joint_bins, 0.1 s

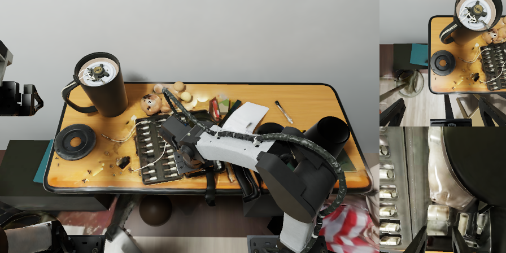R joints 50 106 65 -41 6 34, 240 -44 25, 17 3 -99, 26 -97 2, 32. L joints 13 76 97 -84 7 11, 270 343 312, 46 -1 -89, 0 -100 1, 93. Camera -78 -37 826, 49 0 -87, 0 -100 0

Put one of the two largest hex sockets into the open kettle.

128 128 128 128 128 128 86 128 128 128 128 128 128 255
